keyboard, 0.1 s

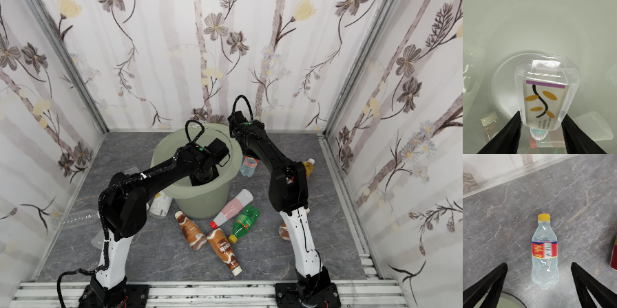R 92 763 654, 18 89 41, 93 -2 -37, 90. L -83 771 496, -3 97 25, 94 -6 34, 53. Camera 869, 2 77 64, 100 -2 0

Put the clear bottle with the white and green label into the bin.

L> x40
